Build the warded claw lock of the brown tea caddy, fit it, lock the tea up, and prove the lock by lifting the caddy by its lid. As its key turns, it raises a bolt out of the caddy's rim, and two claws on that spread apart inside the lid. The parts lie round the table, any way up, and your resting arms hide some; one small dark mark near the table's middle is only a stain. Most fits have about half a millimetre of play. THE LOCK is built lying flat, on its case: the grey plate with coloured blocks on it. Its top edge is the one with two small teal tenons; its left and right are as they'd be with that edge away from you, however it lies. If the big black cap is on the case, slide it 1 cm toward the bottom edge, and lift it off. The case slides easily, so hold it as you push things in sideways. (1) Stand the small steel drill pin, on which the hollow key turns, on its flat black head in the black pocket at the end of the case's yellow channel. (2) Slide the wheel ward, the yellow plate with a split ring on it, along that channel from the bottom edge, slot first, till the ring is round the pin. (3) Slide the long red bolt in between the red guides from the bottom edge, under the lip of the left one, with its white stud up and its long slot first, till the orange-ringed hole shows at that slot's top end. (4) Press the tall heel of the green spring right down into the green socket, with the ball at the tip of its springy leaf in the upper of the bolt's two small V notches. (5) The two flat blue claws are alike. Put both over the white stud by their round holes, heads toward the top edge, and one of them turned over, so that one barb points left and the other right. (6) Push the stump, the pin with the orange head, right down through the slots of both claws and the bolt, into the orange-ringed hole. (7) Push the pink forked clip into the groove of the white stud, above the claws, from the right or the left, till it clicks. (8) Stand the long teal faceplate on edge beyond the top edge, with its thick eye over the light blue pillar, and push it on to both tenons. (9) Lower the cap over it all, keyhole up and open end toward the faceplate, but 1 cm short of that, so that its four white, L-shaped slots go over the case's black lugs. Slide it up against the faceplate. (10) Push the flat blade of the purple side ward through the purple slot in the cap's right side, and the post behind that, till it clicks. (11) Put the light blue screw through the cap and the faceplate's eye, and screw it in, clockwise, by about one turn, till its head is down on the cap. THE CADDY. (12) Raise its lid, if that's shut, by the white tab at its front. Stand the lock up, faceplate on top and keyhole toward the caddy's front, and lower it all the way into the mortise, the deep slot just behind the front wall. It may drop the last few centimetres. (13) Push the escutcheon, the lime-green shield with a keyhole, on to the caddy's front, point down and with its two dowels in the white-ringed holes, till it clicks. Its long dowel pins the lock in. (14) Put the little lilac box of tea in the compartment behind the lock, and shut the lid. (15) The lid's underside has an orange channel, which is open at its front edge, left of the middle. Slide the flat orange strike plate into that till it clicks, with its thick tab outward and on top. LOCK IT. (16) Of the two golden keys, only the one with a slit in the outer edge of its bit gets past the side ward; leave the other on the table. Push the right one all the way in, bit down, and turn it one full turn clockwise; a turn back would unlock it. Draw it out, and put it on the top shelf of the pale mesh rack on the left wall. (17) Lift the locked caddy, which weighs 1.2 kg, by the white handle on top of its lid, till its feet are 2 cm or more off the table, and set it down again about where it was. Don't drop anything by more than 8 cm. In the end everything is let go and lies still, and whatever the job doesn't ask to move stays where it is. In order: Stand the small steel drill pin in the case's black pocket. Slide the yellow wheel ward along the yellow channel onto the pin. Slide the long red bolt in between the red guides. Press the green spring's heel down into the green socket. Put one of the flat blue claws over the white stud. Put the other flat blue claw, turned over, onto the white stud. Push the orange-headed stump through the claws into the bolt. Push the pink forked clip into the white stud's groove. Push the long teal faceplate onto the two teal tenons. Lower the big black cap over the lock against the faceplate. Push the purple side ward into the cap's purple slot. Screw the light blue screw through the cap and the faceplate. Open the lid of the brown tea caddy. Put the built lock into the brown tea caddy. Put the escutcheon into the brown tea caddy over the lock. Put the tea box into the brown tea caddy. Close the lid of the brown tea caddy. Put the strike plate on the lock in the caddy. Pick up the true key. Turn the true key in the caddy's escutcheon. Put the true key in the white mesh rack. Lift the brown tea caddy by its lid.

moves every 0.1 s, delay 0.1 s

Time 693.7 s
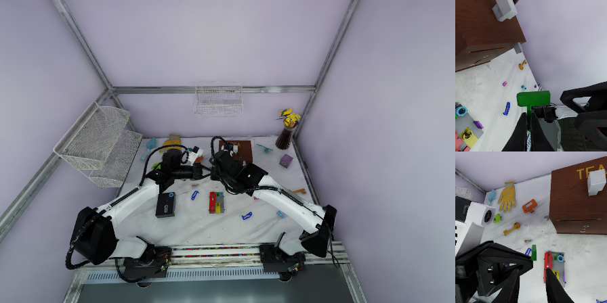C552 R492654348465569563592537510028 L487663350593532518537415462004

L499502499
L499502499
L499502499
hold
hold
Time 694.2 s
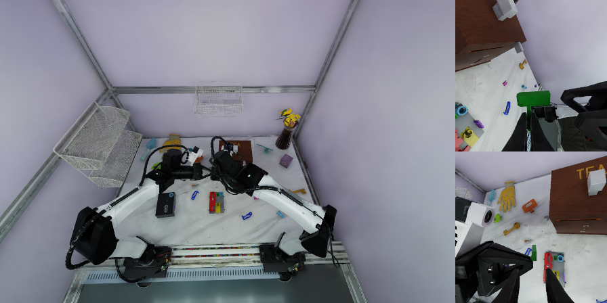C552 R492654348465569563592537510028 L487664349593533518538415462004

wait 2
R498504504500502501500
R496508507500503501500
R495508508501504502500
R494508510501503501500
R494507511
